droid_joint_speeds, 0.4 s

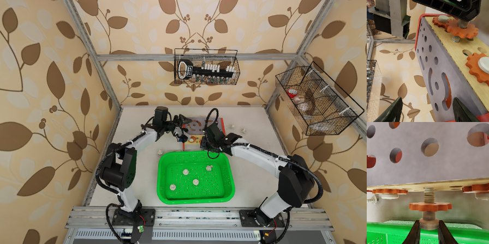R joints 41 94 71 -33 7 48, 331 -48 131, 48 26 -84, -8 -94 -34, 24. L joints -18 102 71 -2 46 108, 419 42 194, 34 -86 -38, -24 31 -92, 67. Camera -112 57 875, 63 2 -77, 1 -100 -1

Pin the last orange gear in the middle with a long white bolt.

[-0.05, 0.08, 0.08, 0.01, -0.04, -0.05, 1.00, 0.00, 0.00, 0.00, 0.00, 0.00, 0.00, 0.28]
